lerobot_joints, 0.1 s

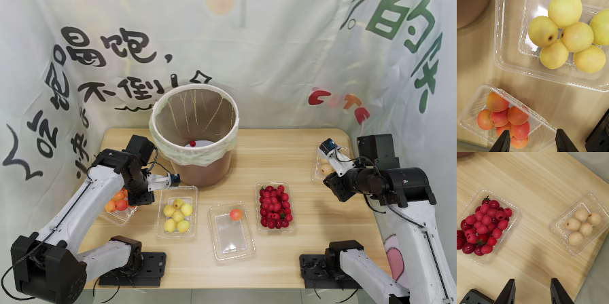R joints 7 51 66 -76 -7 -28, 189 -267 244, 47 18 -86, 56 -82 14, 34. L joints -14 64 52 -72 -2 62, 180 270 129, 11 1 -99, -96 -24 -11, 43. Camera -152 21 898, 54 0 -84, 1 -100 1
{"right_j1.pos": 6.6, "right_j2.pos": 50.6, "right_j3.pos": 66.2, "right_j4.pos": -76.1, "right_j5.pos": -6.9, "right_j6.pos": -28.1, "right_grip.pos": 36, "left_j1.pos": -14.0, "left_j2.pos": 64.3, "left_j3.pos": 52.0, "left_j4.pos": -71.6, "left_j5.pos": -1.9, "left_j6.pos": 61.9, "left_grip.pos": 46}

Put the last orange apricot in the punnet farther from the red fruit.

{"right_j1.pos": 6.6, "right_j2.pos": 50.6, "right_j3.pos": 66.2, "right_j4.pos": -76.1, "right_j5.pos": -6.9, "right_j6.pos": -28.1, "right_grip.pos": 36, "left_j1.pos": -27.8, "left_j2.pos": 63.3, "left_j3.pos": 53.1, "left_j4.pos": -77.5, "left_j5.pos": -3.5, "left_j6.pos": 37.1, "left_grip.pos": 45}
